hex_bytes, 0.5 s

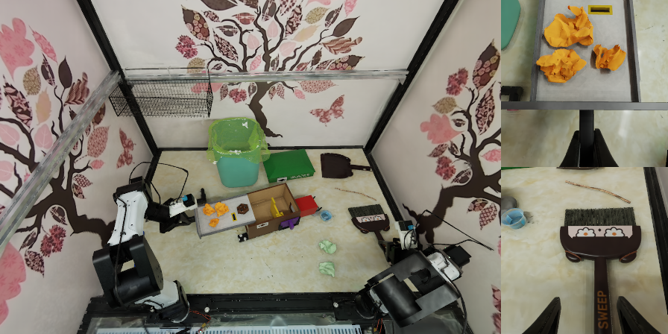R 494 813 321, -14 64 75, 99 4 15, 56. L -238 736 373, 56 81 16, 28 0 -96, 12. Camera 889, -1 76 64, 100 1 0

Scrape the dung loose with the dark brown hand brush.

7DF81B8267D5800829649800800800800800800FFF
